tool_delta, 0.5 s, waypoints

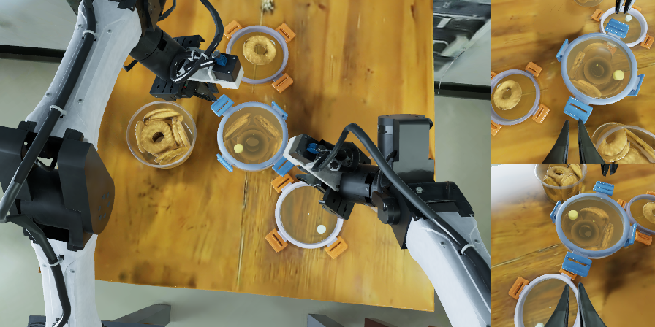R 98 695 146, -63 72 29, 42 0 91, 9. L -54 685 280, 57 80 -20, -31 -1 -95, 9. Camera 782, 1 97 23, 100 -1 0

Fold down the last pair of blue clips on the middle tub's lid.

R502500497499501499499 L500500501500500500499
